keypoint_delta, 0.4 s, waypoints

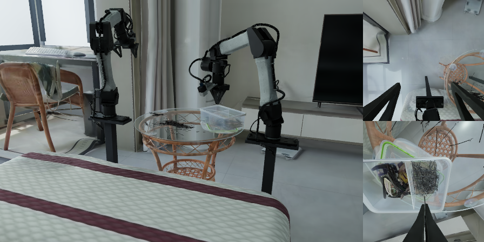R 180 338 1425, 1 100 0, -56 1 83, 1. L -302 147 1731, 17 90 41, 93 -1 -36, 94. Camera 447, 0 29 96, 100 -1 0

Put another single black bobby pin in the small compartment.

R501547498497500506502500498 L500500500
